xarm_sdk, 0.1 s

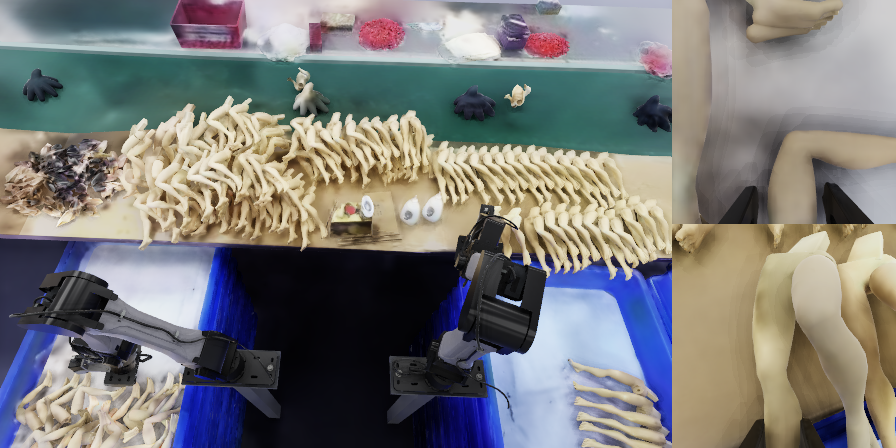R 320 -362 27, 60 -35 -72, -30 -93 21, 20. L 2 545 -157, -16 35 -92, 98 13 -12, 39. Camera -192 -5 951, 52 1 -85, 4 -100 1
right.set_servo_cartesian([320.4, -362.4, 26.9, 163.8, -41.4, -6.9])
right.set_gripper_position(182)
left.set_servo_cartesian([2.3, 545.2, -156.7, -172.8, -21.6, 95.1])
left.set_gripper_position(357)

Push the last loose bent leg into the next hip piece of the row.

right.set_servo_cartesian([319.4, -361.5, 24.9, 164.1, -40.6, -7.1])
right.set_gripper_position(0)
left.set_servo_cartesian([3.1, 543.2, -157.6, -173.0, -21.2, 95.1])
left.set_gripper_position(346)
